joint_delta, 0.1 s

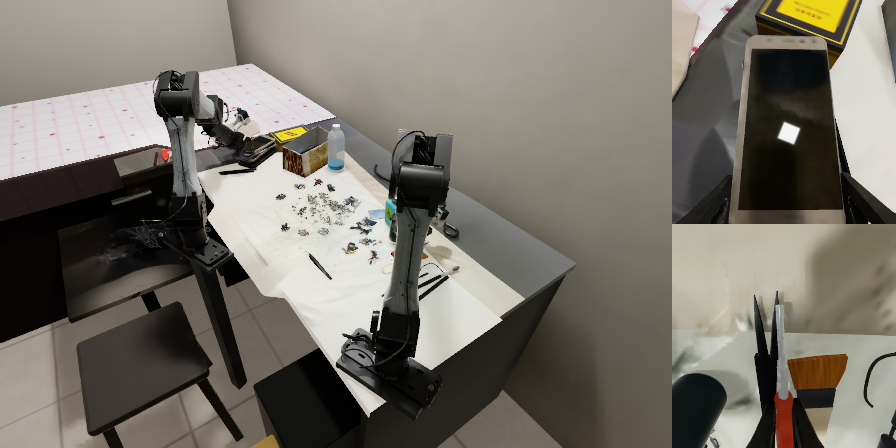R joints 24 112 73 -48 3 50, 330 -174 31, 6 -2 -100, -44 -90 -1, 14. L joints 40 117 75 -13 23 29, 422 574 55, 66 3 -75, 6 -100 1, 80. Camera -391 -467 717, 62 47 -63, 60 -80 0

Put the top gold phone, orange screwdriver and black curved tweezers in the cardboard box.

R459381511426416441486 L500468545422500500458
